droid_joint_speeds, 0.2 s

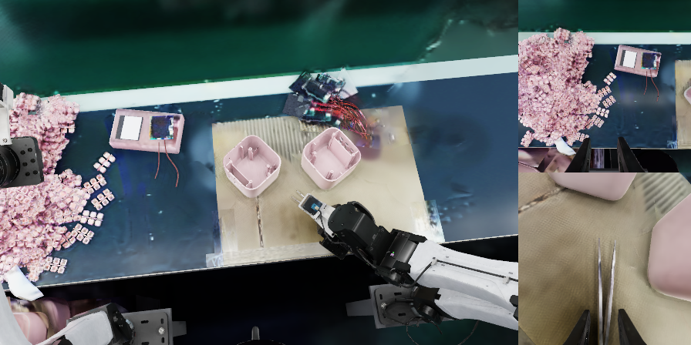R joints 50 68 14 2 12 -5, 194 -131 18, 54 33 -77, 71 -67 21, 28. L joints 13 78 99 -84 5 12, 277 359 310, 46 2 -89, 1 -100 -2, 26. Camera 1 29 958, 31 -3 -95, -11 -99 0

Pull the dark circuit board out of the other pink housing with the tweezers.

[0.00, 0.00, 0.00, 0.00, 0.00, 0.00, 0.71, 0.00, 0.00, 0.00, 0.00, 0.00, 0.00, 0.72]
